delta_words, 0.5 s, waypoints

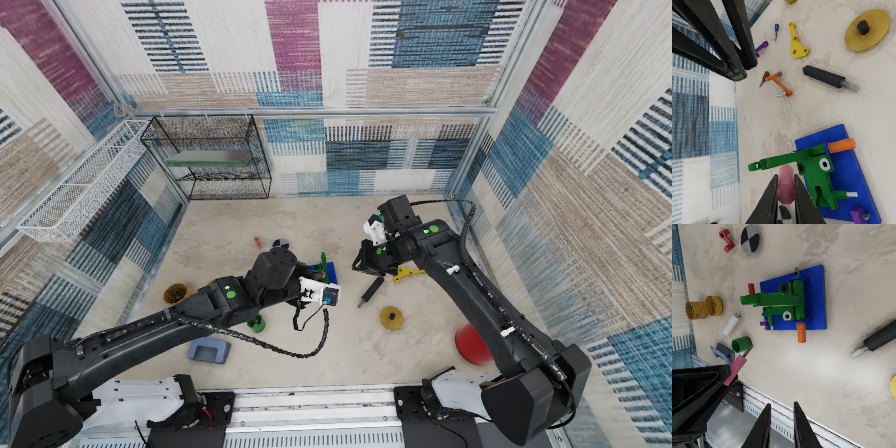R 49 567 316, -56 81 18, 82 56 4, 15. L -48 591 299, 60 61 52, -10 70 -71, 11. Camera 794, -1 78 62, 100 1 0

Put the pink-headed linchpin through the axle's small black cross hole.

R right 1 up 11 away 15 tipaway 19 ccw 9 tipright 3 open 1 L left 47 down 32 away 28 tipnear 18 tipleft 4 close 11
